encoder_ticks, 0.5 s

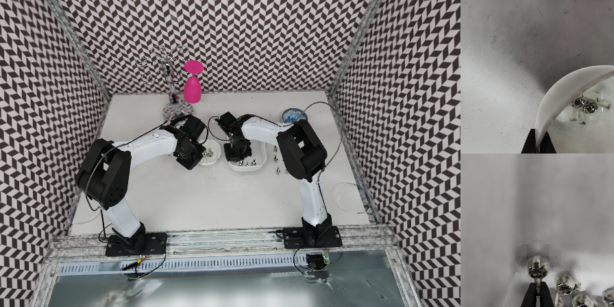R joints 37 119 85 -49 -2 29, 321 -52 30, 6 9 -99, 14 -99 -8, 6. L joints -34 98 64 -39 2 -83, 298 102 68, 20 -19 -96, 73 -63 27, 6. Camera -184 -2 891, 53 -3 -85, -4 -100 1
2474,3407,3012,1490,2031,2383,6,1660,3164,2771,1607,2067,1104,6

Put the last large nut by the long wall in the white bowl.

2439,3409,3276,1273,1853,2360,0,1660,3164,2771,1607,2067,1104,0
